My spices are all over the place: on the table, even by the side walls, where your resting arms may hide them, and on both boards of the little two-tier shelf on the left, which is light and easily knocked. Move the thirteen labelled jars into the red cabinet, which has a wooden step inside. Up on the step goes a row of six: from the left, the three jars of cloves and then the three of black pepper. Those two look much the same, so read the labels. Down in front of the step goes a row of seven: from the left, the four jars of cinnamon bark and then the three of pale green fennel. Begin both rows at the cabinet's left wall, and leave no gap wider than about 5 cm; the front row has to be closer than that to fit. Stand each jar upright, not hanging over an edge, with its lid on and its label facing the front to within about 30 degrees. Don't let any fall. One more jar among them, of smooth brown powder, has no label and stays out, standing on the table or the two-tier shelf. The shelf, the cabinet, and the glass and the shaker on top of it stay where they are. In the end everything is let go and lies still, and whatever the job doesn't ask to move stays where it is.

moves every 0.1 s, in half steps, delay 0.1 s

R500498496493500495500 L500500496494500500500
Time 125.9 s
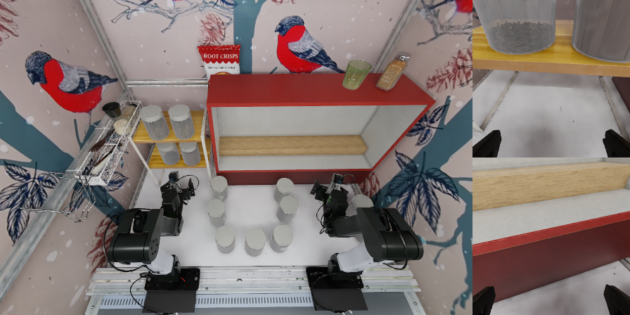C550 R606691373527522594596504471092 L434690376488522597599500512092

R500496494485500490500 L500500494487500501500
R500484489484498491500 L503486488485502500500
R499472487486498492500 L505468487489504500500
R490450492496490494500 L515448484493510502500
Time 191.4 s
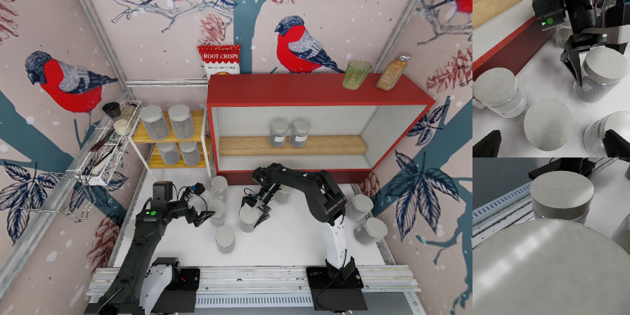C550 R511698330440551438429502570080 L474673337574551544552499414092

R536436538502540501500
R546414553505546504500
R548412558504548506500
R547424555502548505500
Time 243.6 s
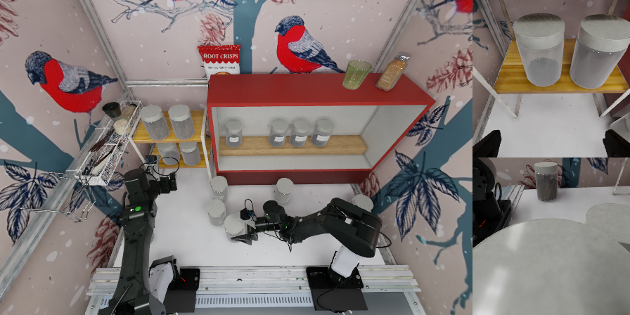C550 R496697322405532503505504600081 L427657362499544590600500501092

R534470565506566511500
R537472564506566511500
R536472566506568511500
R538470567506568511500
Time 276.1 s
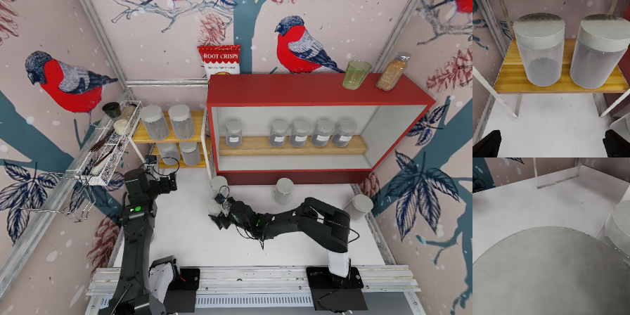C550 R476698344425541552557499582080 L427657362498544590600500501092

hold
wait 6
R525488508499506497500
R550474515498514495500
R575462523498518495500
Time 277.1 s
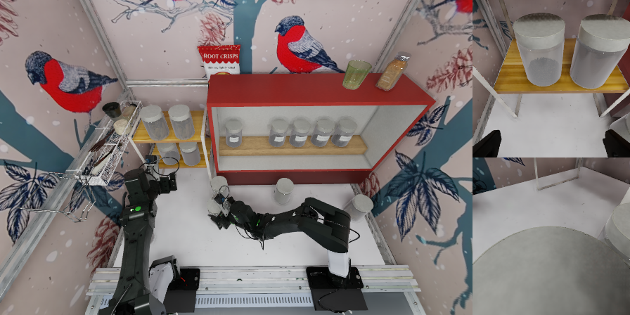C550 R476696344425540553557500582080 L427657362498544590600500501092

R591466530496522494500
R599486537496526490500
R601506538493528486500
R599516533491526484500
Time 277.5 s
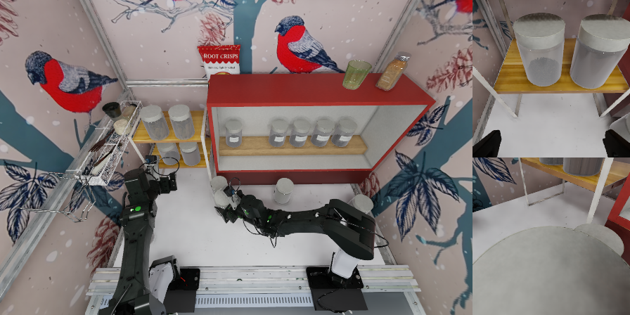C550 R486684347427536559563500578080 L427657362498544590600500501092

R600516531491526486500
R600512531491526486500
R600510531490528487500
R598512528490528487500
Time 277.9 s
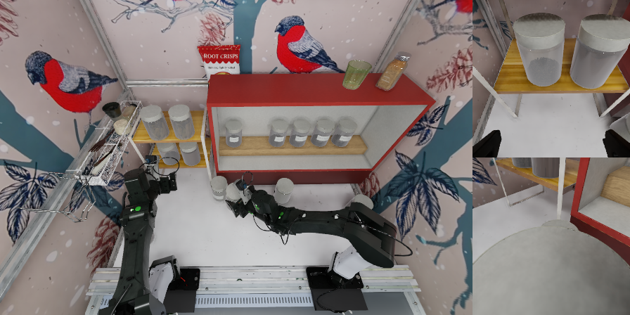C550 R499679352435537566571500570080 L427657362498544590600500501092

R599514526490526487500
R601518527491526486500
R601518527491526486500
R600518525490526487500
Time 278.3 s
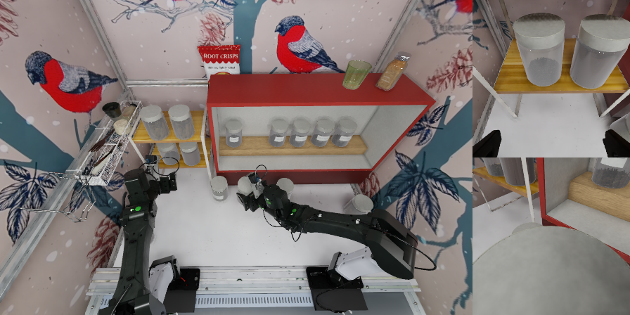C550 R512673356442537573578500562080 L427657362498544590600500501092

R598518524488526487500
R597520521488526487500
R596520523488526487500
R593522520489524489500
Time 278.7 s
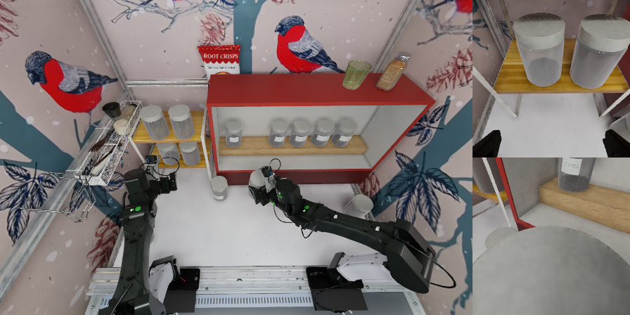C550 R523669360449536578584500554080 L427657362498544590600500501092

R593526520489522489500
R594530518487520489500
R592530517487520489500
R588532516487518489500
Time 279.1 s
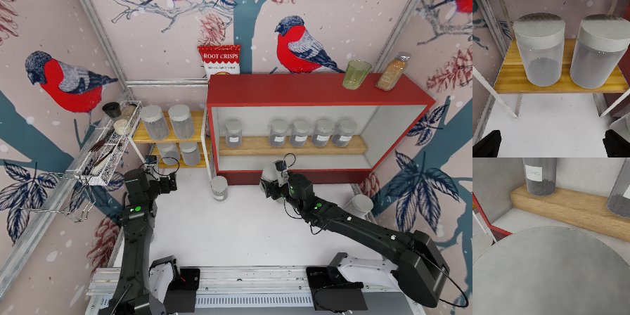C550 R538664365460536584590501543080 L427657362498544590600500501092

R587536513487518489500
R589538514487518489500
R589538514487516490500
R587536515487516490500
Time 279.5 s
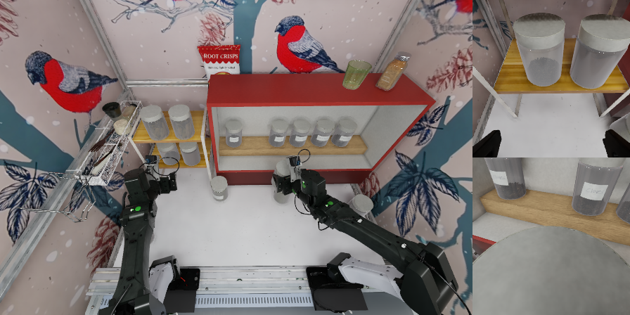C550 R551663368469536588595501533080 L427657362498544590600500501092

R585536514488516491500
R583530514488516493500
R582522515490516494500
R583512518493516495500
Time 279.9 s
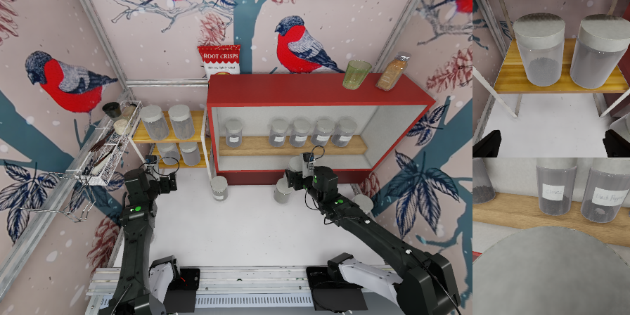C550 R563662372478536591597501523080 L427657362498544590600500501092

R582502520495516496500
R582502522495516496500
R581504524493516497500
R580502527494516498500
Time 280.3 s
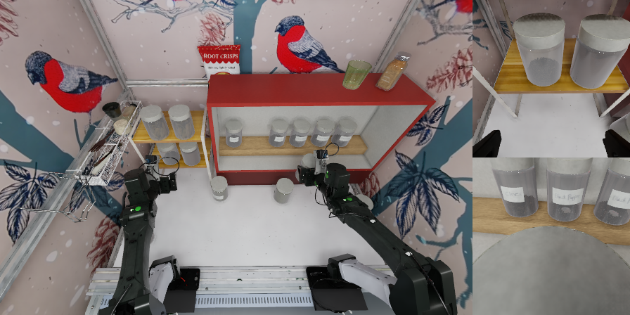C550 R579660375490536593599500511080 L427657362498544590600500501092

R580504532494516498500
R579506540496516499500
R577502545499516497500
R556502559499510497500
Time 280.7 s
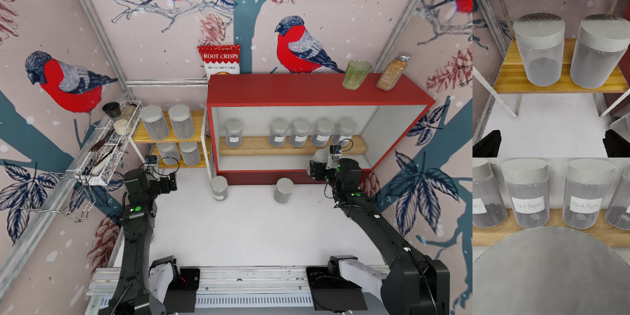C550 R592659380500536593600501500080 L427657362498544590600500501092

R537500570
R519504583
R513510587
R510520588
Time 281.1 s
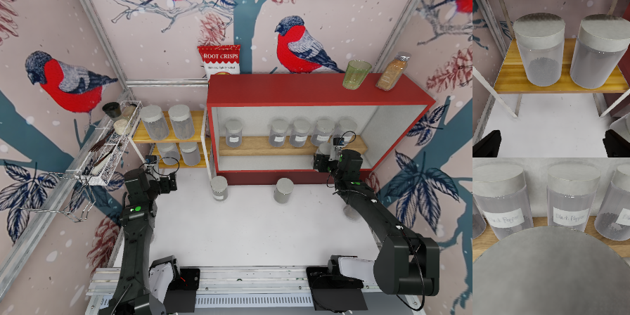C550 R595659390502536593600500498080 L427657362498544590600500501092

R511526582
R511524560
R509528547
R509528538499502497500
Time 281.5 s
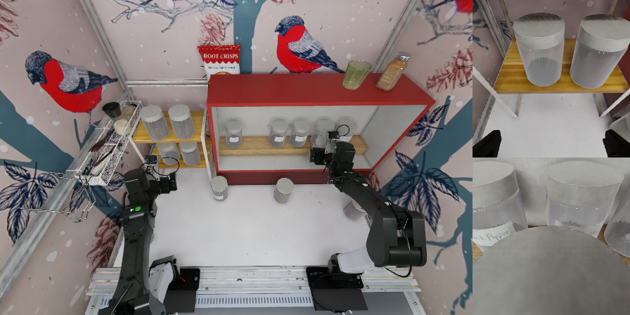C550 R596662400501537593600500499080 L427657362498544590600500502092

R509528536
R509532525496502499500
R509534514
R510534508494504500500
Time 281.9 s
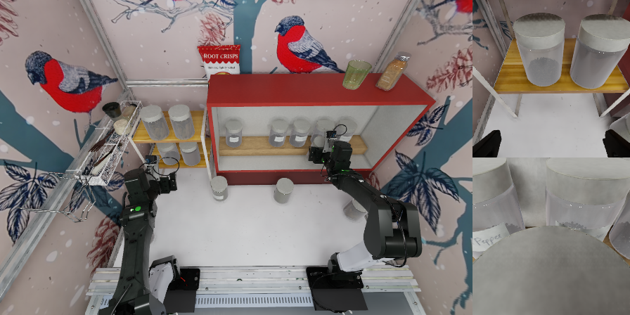C550 R596665404501537593600500499080 L427657362498544590600500502092

R509538506494504500500
R509548504489504500500
R509554504489504500500
R508556501487504499500
R508556501487504499500
R508556501487504499500
R508556501487504499500
R510556502487504499500
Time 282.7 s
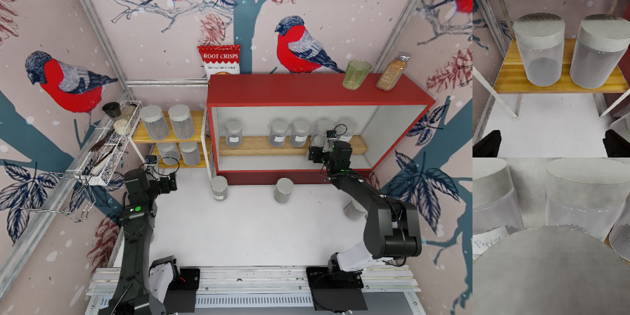C550 R596664404501536593600500498080 L427657362498544590600500502092

R508550501489504500500
R507528498494502500500
R505502498
R503502497
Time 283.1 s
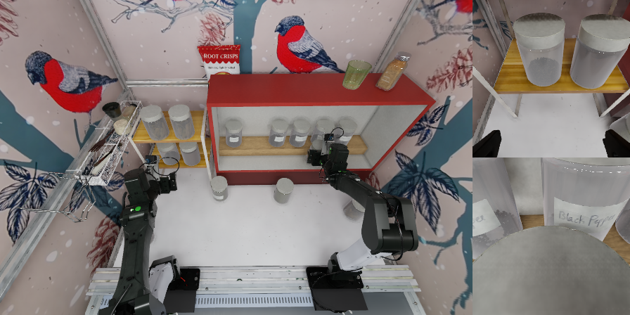C550 R596671405502540592600500498080 L427657362498544590600500502092

R503502497
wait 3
R501502498498500499514
R499502497498500499512
R499502497498500499509
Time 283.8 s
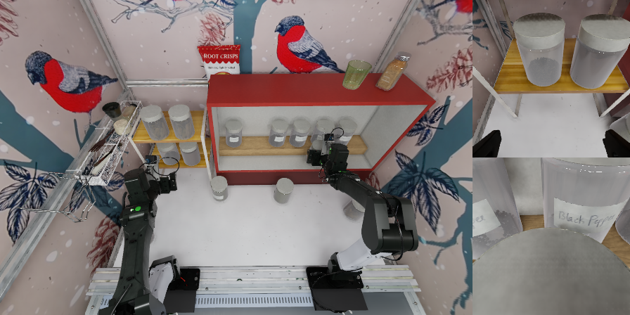C550 R596671405502540592600500497086 L427657362498544590600500502092

hold
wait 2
R500498468495500502500
R498494439491500501500
R499486416491500501500
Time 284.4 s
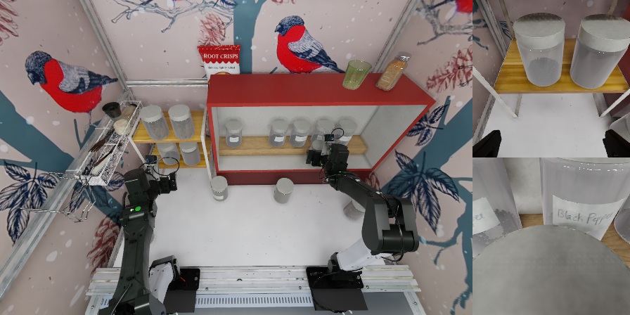C550 R596671401503541591600500497091 L427657362498544590600500502092

R498476413493500502500
R503478422496506500500
R508486426496512500500
R488502437493514502500
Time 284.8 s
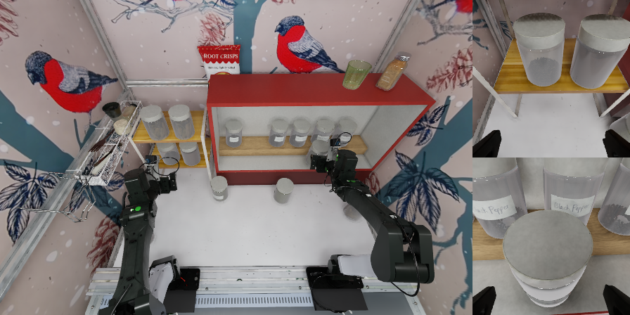C550 R597663388505539592600499495091 L427657362498544590600500502092

R468512446493514502500
R441520459493510502500
R434528465493510502500
R436532470493512502500
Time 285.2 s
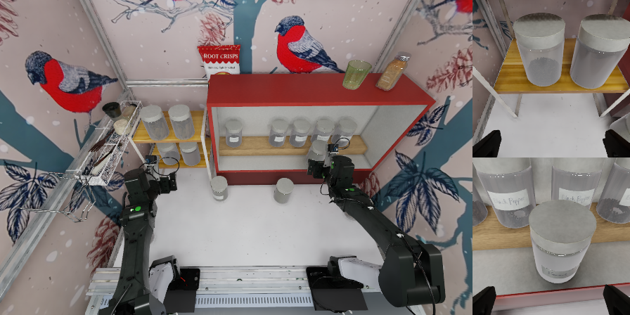C550 R588664381507539592600499493091 L427657362498544590600500502092

R439534474493514502500
R441534475493514502500
R441534475494514500500
R439528480496514500500
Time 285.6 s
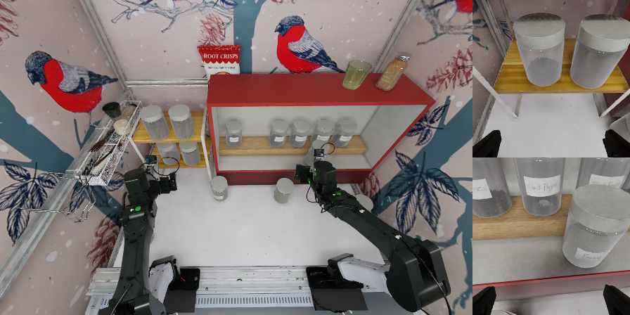C550 R575666378508540591600499492091 L427657362498544590600500502092

R436524483497514501500
R436520483497514501500
R436514483499514502500
R435510485502514501500
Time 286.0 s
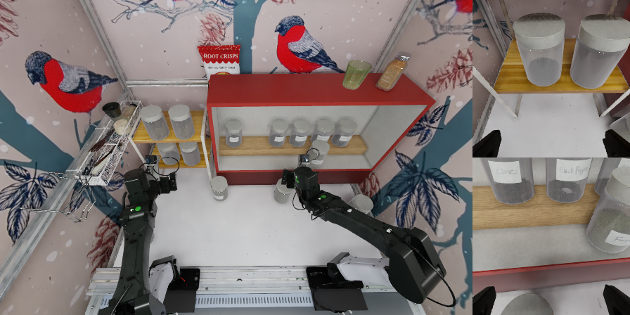C550 R562671374509541591600498491091 L427657362498544590600500502092

R436512483502514501500
R435516480502514501500
R435518480501514498500
R435518479503512499500
